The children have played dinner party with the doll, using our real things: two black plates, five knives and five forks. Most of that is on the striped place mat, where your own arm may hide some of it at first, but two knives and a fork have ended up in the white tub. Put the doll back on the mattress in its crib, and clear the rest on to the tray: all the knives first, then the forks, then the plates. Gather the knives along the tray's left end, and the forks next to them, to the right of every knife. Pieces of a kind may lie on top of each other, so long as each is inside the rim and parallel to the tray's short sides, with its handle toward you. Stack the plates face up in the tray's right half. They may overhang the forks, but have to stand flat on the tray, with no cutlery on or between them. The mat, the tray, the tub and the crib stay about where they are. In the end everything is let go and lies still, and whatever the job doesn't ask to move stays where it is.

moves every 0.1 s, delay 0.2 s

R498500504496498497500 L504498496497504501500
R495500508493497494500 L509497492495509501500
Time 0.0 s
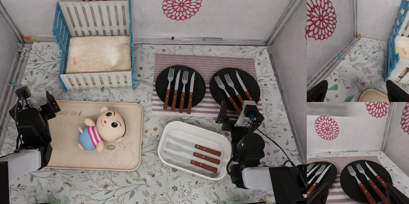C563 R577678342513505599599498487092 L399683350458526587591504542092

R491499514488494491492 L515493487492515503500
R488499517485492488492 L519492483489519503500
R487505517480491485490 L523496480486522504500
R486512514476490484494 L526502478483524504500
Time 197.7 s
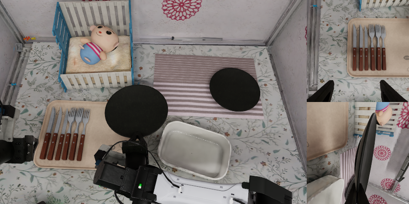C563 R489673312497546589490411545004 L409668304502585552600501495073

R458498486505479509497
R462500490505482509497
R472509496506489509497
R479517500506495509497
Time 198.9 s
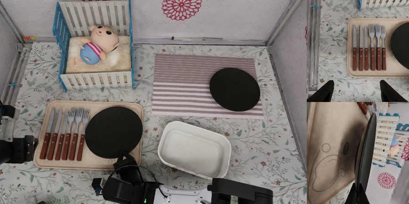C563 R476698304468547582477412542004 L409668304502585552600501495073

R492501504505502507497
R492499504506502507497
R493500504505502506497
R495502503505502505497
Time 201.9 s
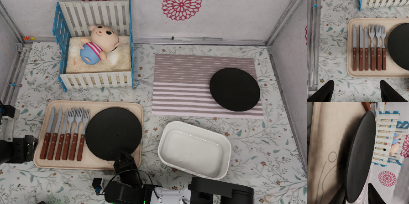C563 R475703305469541586483409537035 L409668304502585552600501495073

R503495486
R506492480
R509488478
R513477480
R515468483
R516453487
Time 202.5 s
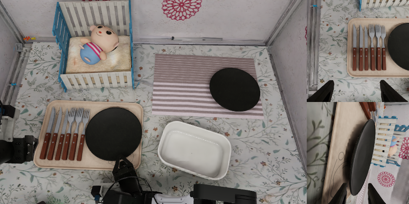C563 R475701299467541585482409536035 L409668304502585552600501495073

R516443490
R528445502498508499500
R542452512498513499500
R553476520498516497500
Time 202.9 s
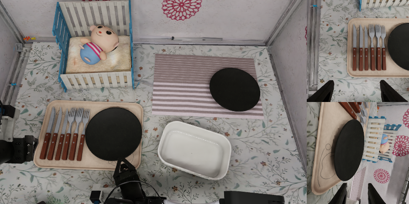C563 R477689294466540585483408536035 L409668304502585552600501495073

R557494525497517495500
R555503526497517496500
R543507517498512496500
R542505516498512498500
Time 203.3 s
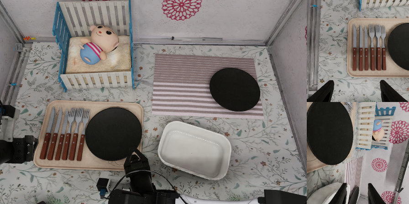C563 R489676300477540589491408539035 L409668304502585552600501495073

R542502517498512499500
R548501521498514500500
R539500517499512500500
R539501515499512500500
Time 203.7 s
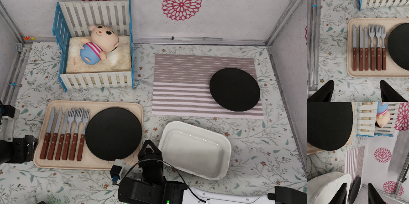C563 R500677306489542590494409542035 L409668304502585552600501495073

R540502516498512499500
R547503519498514499500
R539502515498511500500
R537502514498511500500
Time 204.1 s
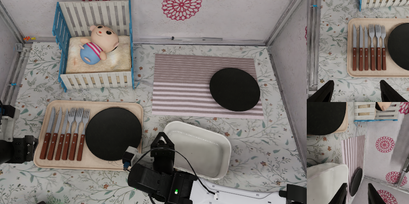C563 R510677312500543591500409543035 L409668304502585552600501495073

R539503515498512500500
R545503518498514500500
R536503513498511500500
R530502516497513500500
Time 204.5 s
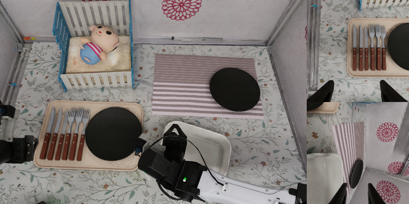C563 R521676319512543590506410542035 L409668304502585552600501495073

R527502523495516501500
R521501521496514501500
R517501525495517502500
R514503526494519502500
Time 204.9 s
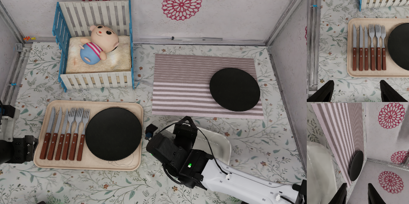C563 R531676326526544586513410542035 L409668304502585552600501495073

R516505532494523502500
R522508534494526502500
R529511529494526501500
R531512528494527500500
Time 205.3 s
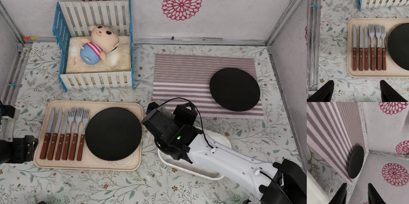C563 R533675338541547578524412541035 L409668304502585552600501495073

R536513525495527499500
R538514523495527498500
R531511510495519497500
R533510507496519497500
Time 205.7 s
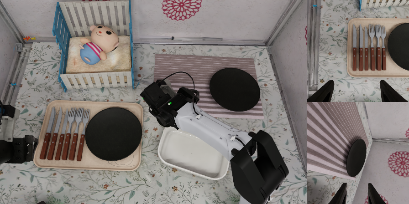C563 R540678351559551563537414535035 L409668304502585552600501495073

R536511508496520496500
R529509508497517497500
R534517507496518496500
R537521504495518495500
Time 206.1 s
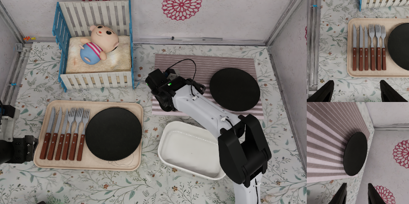C563 R547681357568552552543415529035 L409668304502585552600501495073

R530518504496515495500
R525526499496512496500
R519532494496508496500
R514535494497505496500
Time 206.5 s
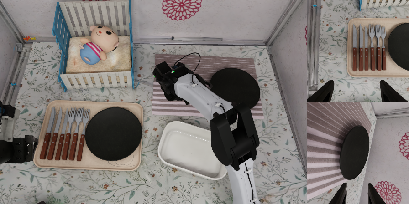C563 R556688363577552538547414521035 L409668304502585552600501495073

R511538494497503497500
R510534494497502497500
R509526495497501497500
R511519497498501497500
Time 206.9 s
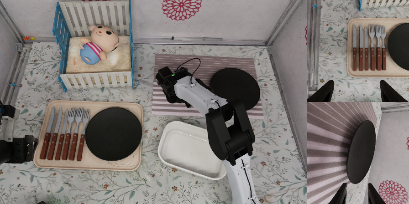C563 R559698363579551534547414520035 L409668304502585552600501495073

R513517496497501497500
R517515497496501496500
R520512498495501496500
R522510499495501496500
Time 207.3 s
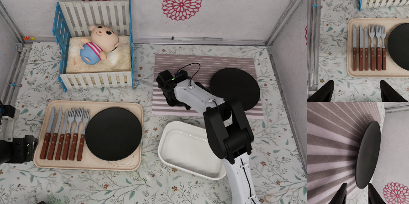C563 R559702364578551535548414517035 L409668304502585552600501495073

R522509499494501496500
R519507497494500496500
R516505497495500496500
R515504496495500496500
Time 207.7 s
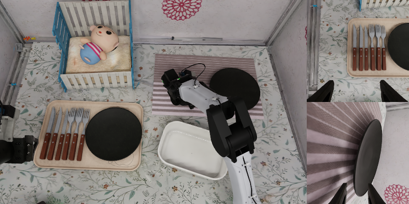C563 R564704365579551534549414517035 L409668304502585552600501495073

R515502496495500497500
R515501495495500497500
R515501495495500497500
R514499496496500497500
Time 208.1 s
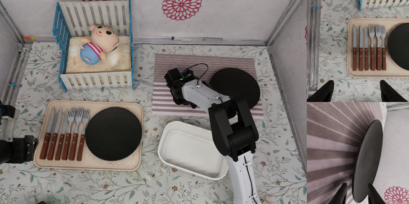C563 R566706366579551534548414518035 L409668304502585552600501495073

R511498496497500497500
R509497494497500497500
R508496494497501497500
R508496493496501497500
